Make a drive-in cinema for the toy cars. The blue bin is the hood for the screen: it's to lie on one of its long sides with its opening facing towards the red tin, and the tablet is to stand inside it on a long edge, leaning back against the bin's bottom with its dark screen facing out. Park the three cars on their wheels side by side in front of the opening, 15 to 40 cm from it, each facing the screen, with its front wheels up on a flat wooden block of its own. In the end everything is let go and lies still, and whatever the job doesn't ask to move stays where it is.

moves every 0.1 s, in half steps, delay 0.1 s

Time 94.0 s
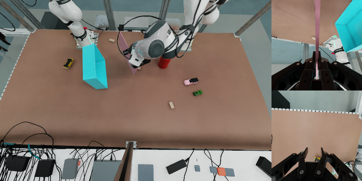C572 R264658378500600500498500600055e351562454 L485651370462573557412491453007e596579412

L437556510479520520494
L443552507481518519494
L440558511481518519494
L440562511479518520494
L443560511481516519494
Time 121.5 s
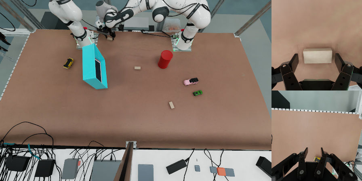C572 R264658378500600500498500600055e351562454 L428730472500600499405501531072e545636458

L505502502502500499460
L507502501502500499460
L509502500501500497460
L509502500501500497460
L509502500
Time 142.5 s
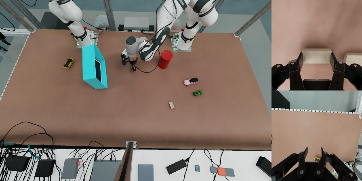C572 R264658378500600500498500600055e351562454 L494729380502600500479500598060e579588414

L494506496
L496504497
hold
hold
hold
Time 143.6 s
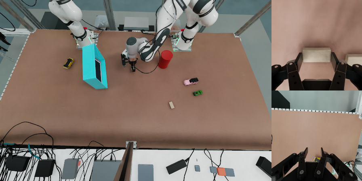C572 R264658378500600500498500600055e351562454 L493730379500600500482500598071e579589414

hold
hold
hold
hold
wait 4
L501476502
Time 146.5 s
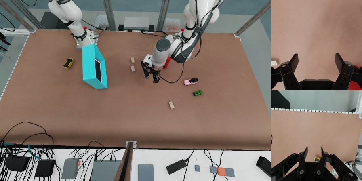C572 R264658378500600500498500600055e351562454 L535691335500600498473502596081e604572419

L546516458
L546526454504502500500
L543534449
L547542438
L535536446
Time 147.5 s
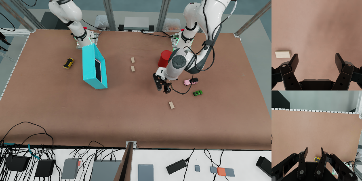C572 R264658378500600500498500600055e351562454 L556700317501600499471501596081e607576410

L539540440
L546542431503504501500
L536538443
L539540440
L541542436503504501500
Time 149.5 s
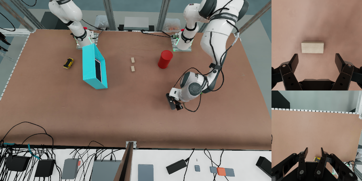C572 R264658378500600500498500600055e351562454 L580720291501600500468500595081e611593390

L504524487e511522481
L503518487e510518484
L503514487
L503512487
L502512490
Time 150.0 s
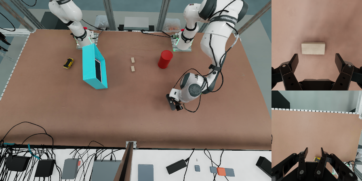C572 R264658378500600500498500600055e351562454 L581722291500600500467500595081e612594389

L500512491
L501512493
L502510495
L503506496
hold
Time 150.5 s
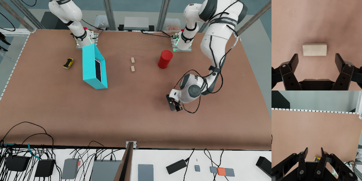C572 R264658378500600500498500600055e351562454 L581723289500600500470500595081e613596388

hold
L499496503
L499496503
L500496504
L502496504
L502496504
L502496504
L502496504
L502496504
L502496504
L502496504
L502496504
L502496504
L502498504
L502498504
L502510504502498499500
L502520504
L501528502
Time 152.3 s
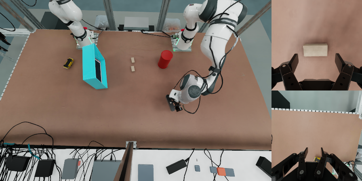C572 R264658378500600500498500600055e351562454 L581723289500600500471500596081e613596387

L500530500
L500534500
L501538497
L500540496
L499540494
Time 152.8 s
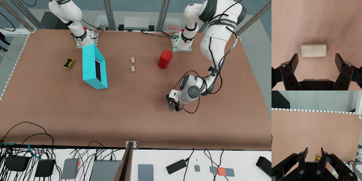C572 R264658378500600500498500600055e351562454 L581725290500600502471498596081e613597387

L497540490
L498534487
L497528486
L497524486496498500500
L496522484494498501500
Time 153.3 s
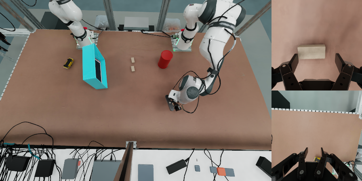C572 R264658378500600500498500600055e351562454 L581728291501600503471497596081e613598386

L496520484494498501500
L498520487
L499516494
L497508495
L498500496
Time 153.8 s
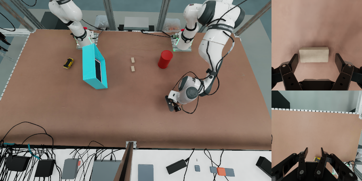C572 R264658378500600500498500600055e351562454 L581731290500600500470500595081e612600385

L498494496
L500494496
L501496497
hold
hold
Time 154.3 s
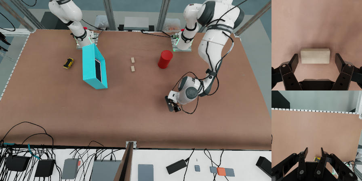C572 R264658378500600500498500600055e351562454 L581731289500600500470500595081e612600385

L502500504
L502500504
L502500504
L502500504
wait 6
L500498500500500500460
L500498500500500500460
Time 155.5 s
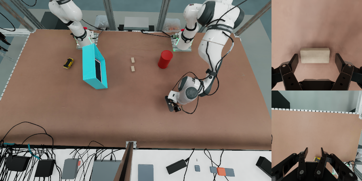C572 R264658378500600500498500600055e351562454 L581731289500600500470500595080e612600385

L500498500500500500460
L500498500500500500460
L500498500500500500460
L500498500500500500460
L500498500500500500460
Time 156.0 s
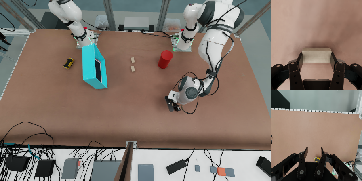C572 R264658378500600500498500600055e351562454 L581731289500600500470500595060e612600385

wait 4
L500476500
L500452500
L472422512
L446398526
L413390545500502500490
L391392558500504500490
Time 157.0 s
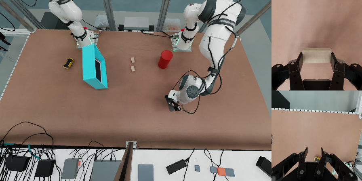C572 R264658378500600500498500600055e351562454 L578722289501600500470500595060e611596388

L393418567
L405444569503504501490
L420464568
L450482551
L450490551
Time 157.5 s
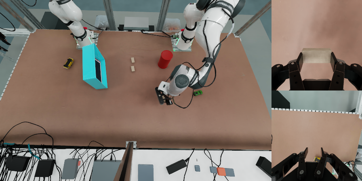C572 R264658378500600500498500600055e351562454 L558707298501600500473500596060e606589395

L444494553501502502490
L431494563
L442492554
L442496557
L441500560498502501490
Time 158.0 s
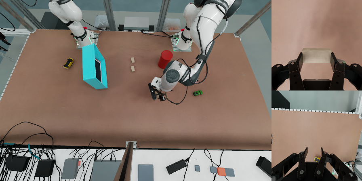C572 R264658378500600500498500600055e351562454 L546707305501600501474499596060e602588397

L435504565
L449504553
L447508554496504502490
L445510555
L438514563
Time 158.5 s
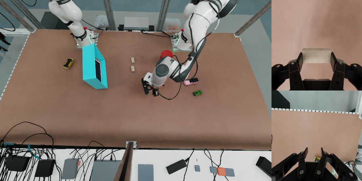C572 R264658378500600500498500600055e351562454 L535708314502600502475498597060e598588399

L451512552
L448514556496502502490
L447516559
L439518565497504504490
L451516552
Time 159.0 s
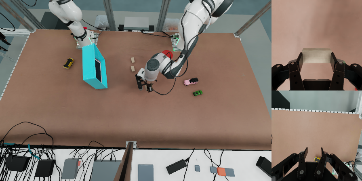C572 R264658378500600500498500600055e351562454 L525711324502600502477499597060e594588402

L448518556
L446522557
L439524565
L451522552497502504490
L448524556
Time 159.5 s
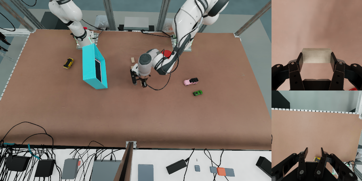C572 R264658378500600500498500600055e351562454 L515714335502600502478499598060e590588404

L445526560
L440530567498502505490
L450528555498502505490
L451534557498502505490
L454538555
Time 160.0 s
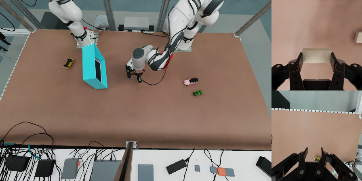C572 R264658378500600500498500600055e351562454 L506716346502600501480499598060e586588407

L456538554
L457538551498502505490
L467530537
L478532523e495514489
L488536511
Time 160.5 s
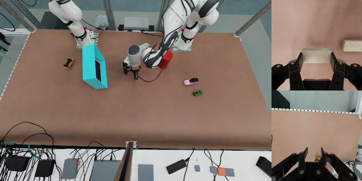C572 R264658378500600500498500600055e351562454 L500721355502600500481500598060e583590408

L491538505
L491538505501500506490
L491536505501500506490
L489532505501498506490
L489530505501498506490
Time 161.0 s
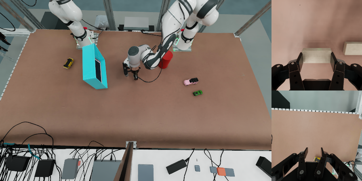C572 R264658378500600500498500600055e351562454 L500725355503600500482501598060e582592407

L488530504501498506490
L488524504
L487518502
L489514501
L488510499
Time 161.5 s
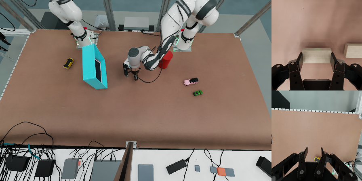C572 R264658378500600500498500600055e351562454 L500728356503600501481500598060e581593406

L488510499
L488510499
L491510500
L495508503
L497506504
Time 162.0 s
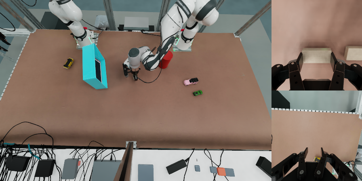C572 R264658378500600500498500600055e351562454 L498729355501600500481500598060e581594406

hold
hold
hold
hold
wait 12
L502496499500500500521
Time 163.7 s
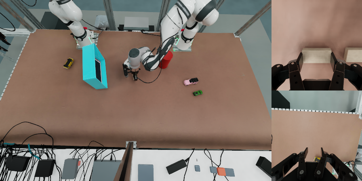C572 R264658378500600500498500600055e351562454 L498730356500600501481499598060e581594405

L502496499500500500521
L502496499500500500521
L502496499500500500515
hold
hold
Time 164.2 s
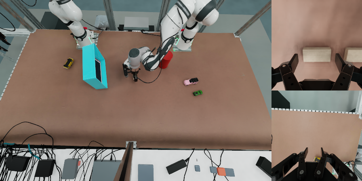C572 R264658378500600500498500600055e351562454 L498730356500600500481500598080e581594405

hold
hold
L502502504
L502502504
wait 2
L500474500
L500450500
L530418493
L560396489
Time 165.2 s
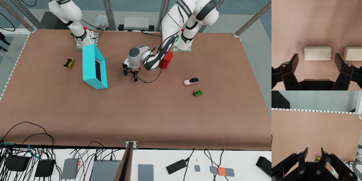C572 R264658378500600500498500600055e351562454 L498727355500600500481500598080e583592406

L596388485
L619388482
L630392485504500500500
L629398488
L623400491
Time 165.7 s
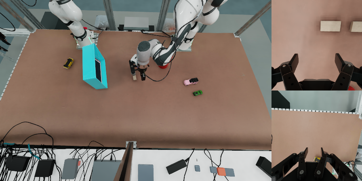C572 R264658378500600500498500600055e351562454 L516707348501600498479502598080e595579413

L617400492505500502500
L618402489506500504500
L617404487505500504500
L607424485
L595442487503500505500
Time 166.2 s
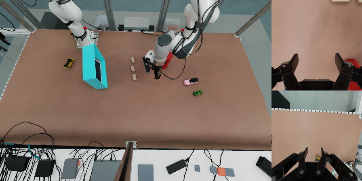C572 R264658378500600500498500600055e351562454 L540690343502600499478502598080e608569425

L584458488505500504500
L554472492505500504500
L554484490505502504500
L556492487504502507500
L568498483504502507500
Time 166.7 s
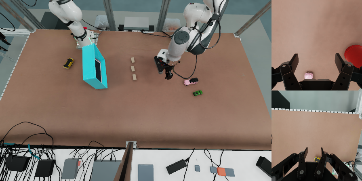C572 R264658378500600500498500600055e351562454 L557684340503600499476502597080e613565432

L555496485504502507500
L555502481502500508500
L554508479500502509500
L561516475500502509500
L547514478500502509500
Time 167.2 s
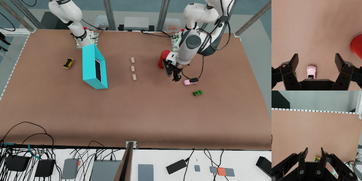C572 R264658378500600500498500600055e351562454 L572686337504600501476500597080e616564433

L549516477500502509500
L552520473498502510500
L559524470497502508500
L545522474497500508500
L548524471499500507500
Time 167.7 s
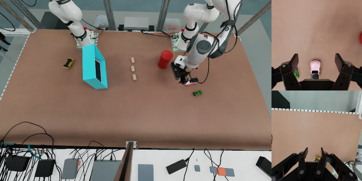C572 R264658378500600500498500600055e351562454 L586690334504600501475500597080e618564432

L552528469499502507500
L561534462499502507500
L549532464499502507500
L551536460499502507500
L552540457499502507500
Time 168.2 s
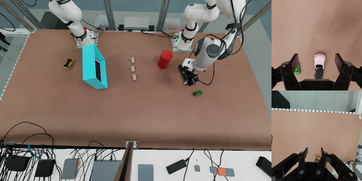C572 R264658378500600500498500600055e351562454 L600694332503600501474500596080e620565431

L560544455499502507500
L548538457499502507500
L552540457
L556540456
L565542451498500505500
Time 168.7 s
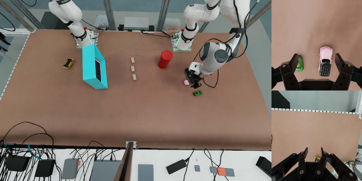C572 R264658378500600500498500600055e351562454 L612700329503600501473500596080e623566426

L552536453
L556538451
L558538447
L567542443
L555536445
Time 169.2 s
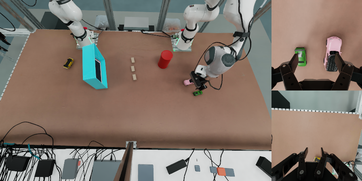C572 R264658378500600500498500600055e351562454 L625705327503600501472500596080e625568422

L558542443
L556542442
L556542442
L553540446498500505500
L539534449
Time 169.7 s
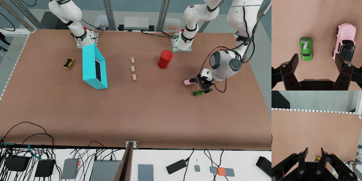C572 R264658378500600500498500600055e351562454 L638711324502600501472500596080e628570416

L524536454
L512538458
L506540459
L505538461
L505536461
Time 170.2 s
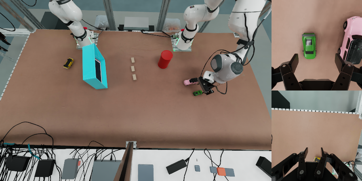C572 R264658378500600500498500600055e351562454 L642715322502600501471499596080e630573411

L506534463
L506532463
L506532463
L506526463
L504520464
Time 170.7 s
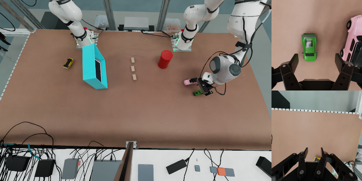C572 R264658378500600500498500600055e351562454 L643719322502600501472499596080e630574409

L504516464
L502514465
L502514465
L501514468
L502514470
